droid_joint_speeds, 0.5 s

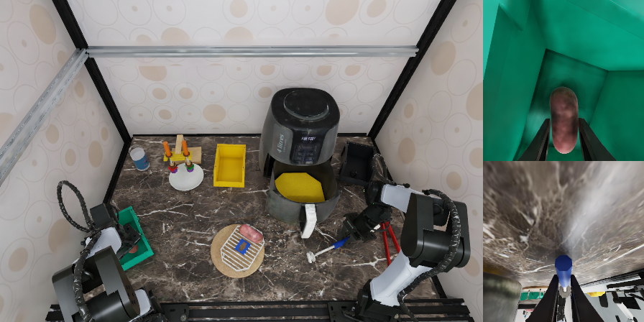R joints -13 100 54 -60 -19 52, 219 -300 31, -18 38 -91, -93 -37 3, 17. L joints 29 75 30 -25 1 -20, 219 426 29, 30 15 -94, 74 -65 13, 41. Camera -121 58 884, 63 -2 -78, -2 -100 1

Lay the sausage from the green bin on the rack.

[0.00, 0.03, 0.02, 0.06, 0.01, 0.00, 1.00, 0.01, -0.01, 0.00, -0.01, -0.01, 0.00, 0.71]
